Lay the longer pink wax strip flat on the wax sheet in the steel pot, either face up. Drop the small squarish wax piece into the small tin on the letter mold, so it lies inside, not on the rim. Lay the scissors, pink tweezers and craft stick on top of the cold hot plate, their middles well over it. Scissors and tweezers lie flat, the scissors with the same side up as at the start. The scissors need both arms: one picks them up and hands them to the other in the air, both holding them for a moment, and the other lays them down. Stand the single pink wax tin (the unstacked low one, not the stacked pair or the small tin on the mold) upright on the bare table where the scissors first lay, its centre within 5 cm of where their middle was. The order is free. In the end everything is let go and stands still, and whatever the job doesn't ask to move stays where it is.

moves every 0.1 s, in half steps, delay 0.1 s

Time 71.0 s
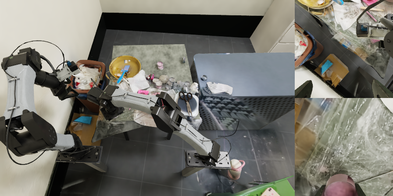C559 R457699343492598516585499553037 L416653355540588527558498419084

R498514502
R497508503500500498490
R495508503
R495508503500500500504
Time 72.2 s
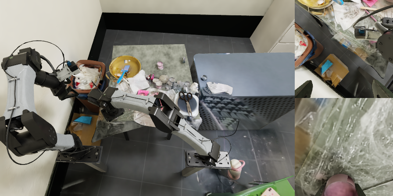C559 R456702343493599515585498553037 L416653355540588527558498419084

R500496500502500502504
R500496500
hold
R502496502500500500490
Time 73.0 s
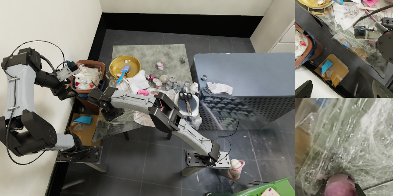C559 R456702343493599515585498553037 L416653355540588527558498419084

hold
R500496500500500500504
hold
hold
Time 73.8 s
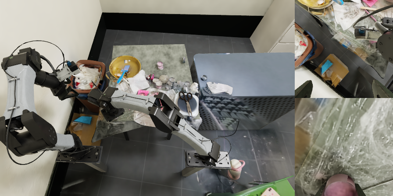C559 R457702343493599515585498553037 L416653355540588527558498419084

R500498500500500500512
R502498500500500500507
hold
hold
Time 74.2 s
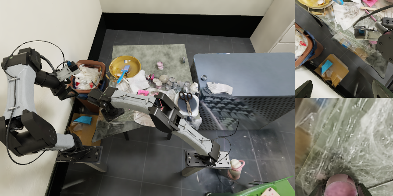C559 R456702343493599515585498553048 L416653355540588527558498419084

hold
R498454500504500507500
R495408503508500517500
R525390529514500507473
R559394554517500494473
R591434576521502483488
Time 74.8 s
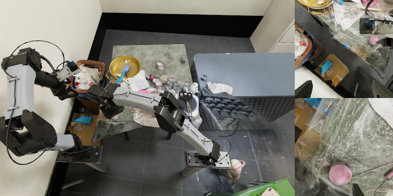C559 R460689343491598519585498553022 L416653355540588527558498419084

R604462598524506480500
R610486588520506479500
R601500576516504482500
R578514554511500487500
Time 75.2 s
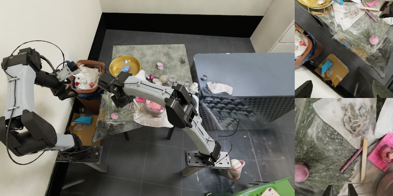C559 R474685356499596527586487549022 L416653355540588527558498419084

R563524541506498490500
R540546522498498490500
R526564508493500489500
R513552501494500491500
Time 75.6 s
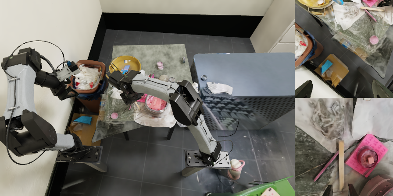C559 R483690362503596529586482548022 L416653355540588527558498419084

R508540500494500491500
R506534501494500493500
R506534501494500493500
R506534501494500493500
R506534501494500493500
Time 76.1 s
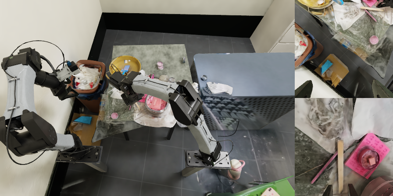C559 R484691362504596529586482548022 L416653355540588527558498419084

R506530501496500493500
R504520501
R502506502
hold
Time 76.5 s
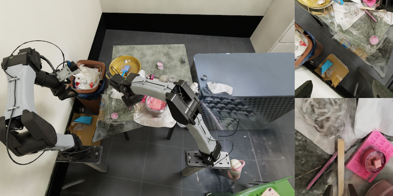C559 R484695361507596527585481548022 L416653355540588527558498419084

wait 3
R500504502
R502510502498500498500
R504516501
R504520501497500497500
R504522499
R503522497497500497500
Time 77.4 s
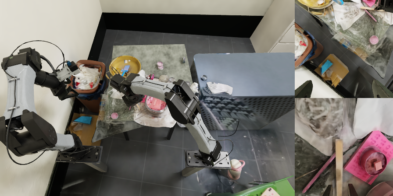C559 R485697362508596526585480548022 L416653355540588527558498419084

R505524497495500495500
R505524497495500495500
R505522497495500495500
R503516495
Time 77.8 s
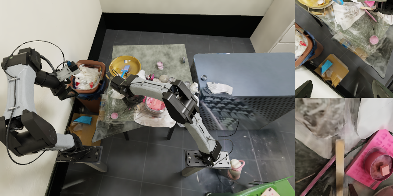C559 R486701362510596524585479549022 L416653355540588527558498419084

R503514495
R503516495497500497500
R505522493495500495500
R505526493495500495500
R500500500500500500500
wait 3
R500502500500500500478
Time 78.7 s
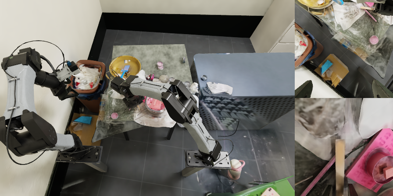C559 R486701362511596524585478549022 L416653355540588527558498419084

R500502500500500500478
R502502500500500500492
R502502500500500500492
R502500500500500500492
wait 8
R498458500504500507492
R495414503509498514492
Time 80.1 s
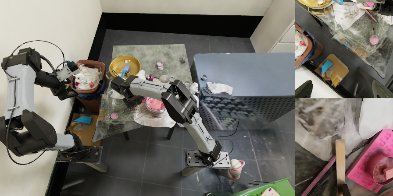C559 R486701362511596524585478549008 L416653355540588527558498419084

R497358507508510519492
R495308513508520525492
R510296516509530531492
R531308509510536535492
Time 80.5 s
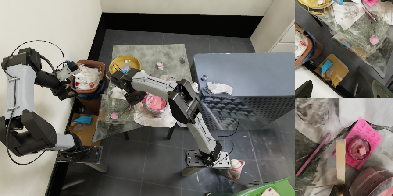C559 R490684362511597523588480543008 L416653355540588527558498419084

R579358488502540526492
R606398478497542521492
R629438471496544519492
R635462470496544519492
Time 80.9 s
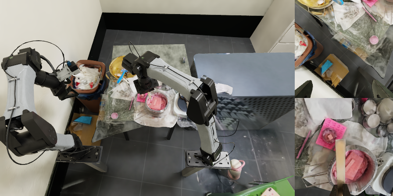C559 R509667360510598519596486524008 L416653355540588527558498419084

R633480472499544521492
R628488477501540522492
R628504477500536520492
R624516478502534518492
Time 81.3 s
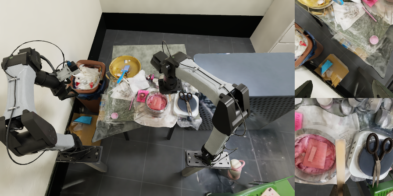C559 R534668356507599515600493498008 L416653355540588527558498419084

R616530480504528516492
R611538483505522515492
R593542487505516511492
R576542491504510509492
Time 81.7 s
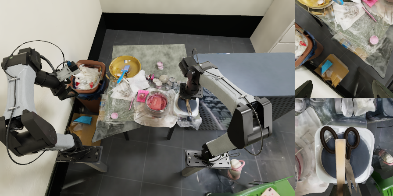C559 R557678353506599515598497478008 L416653355540588527558498419084

R544546496501502506492
R524550497497498503492
R502536500
R495526503498498502492
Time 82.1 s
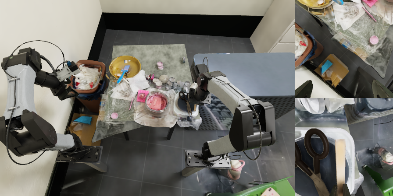C559 R564687351506599513597497476008 L416653355540588527558498419084

R491512504
R491502506
R489496507
R489496507
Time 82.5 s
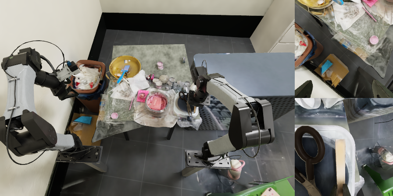C559 R564689351506599512597497476008 L416653355540588527558498419084

R489496507
R489494507
R491494506
R491494506
R494496508
R497494507
R499494506
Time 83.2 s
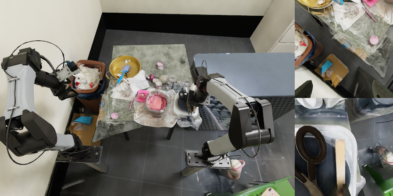C559 R564689351505599512597498476008 L416653355540588527558498419084

R499494506
R499494506
R499494506
R499494506
R499494506
R499496504
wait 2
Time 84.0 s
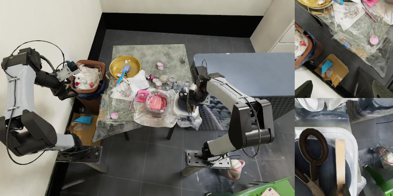C559 R564689352505599513597498476008 L416653355540588527558498419084

hold
R500498500500500500514
R500498500500500500514
R500500500500500500511
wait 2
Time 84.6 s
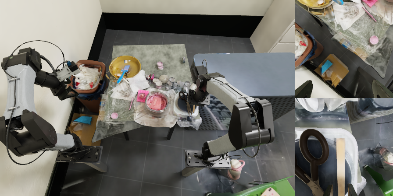C559 R564688352505599513597498476021 L416653355540588527558498419084

hold
R498472502513500503500
R497444503524500505500
R461422519519506502500
R427420531503514497500
